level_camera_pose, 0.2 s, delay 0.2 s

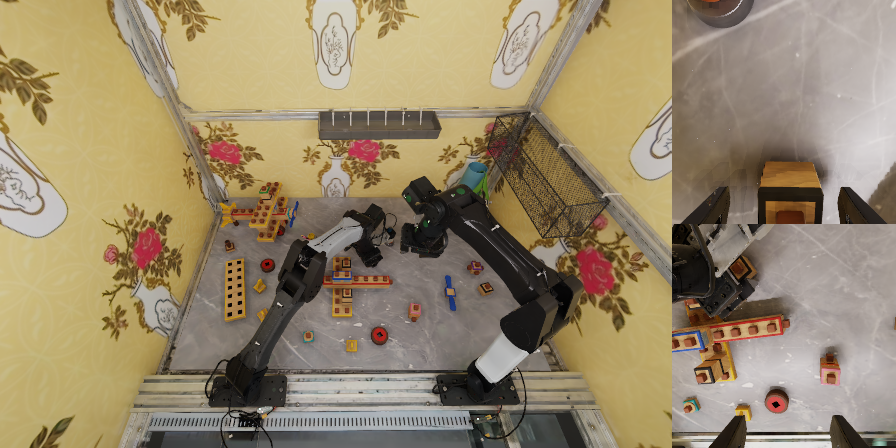R 200 637 436, -12 98 18, 98 15 -16, 47. L 107 856 563, 23 97 12, 45 0 -89, 64. Camera 882, -1 76 65, 100 2 0
R550659359488598518598515484047 L527714391523597512545500411064

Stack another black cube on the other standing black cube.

L527714390523597512545500411008
